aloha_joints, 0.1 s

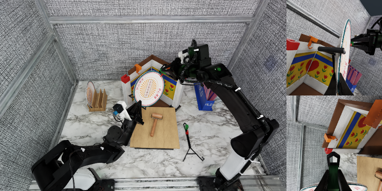R joints 25 99 112 -44 -23 57, 415 -45 387, 56 68 -47, -1 -56 -83, 16. L joints -46 76 21 76 -20 -21, 293 80 299, 85 -40 33, -52 -73 44, 5. Camera -151 66 873, 65 -1 -76, -2 -100 0
[-0.809, 1.335, 0.368, 1.319, -0.354, -0.367, 0.05, 0.430, 1.734, 1.961, -0.768, -0.396, 0.989, 0.17]

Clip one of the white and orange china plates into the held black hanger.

[-0.812, 1.336, 0.375, 1.309, -0.370, -0.359, 0.00, 0.400, 1.766, 2.023, -0.815, -0.421, 0.931, 0.00]
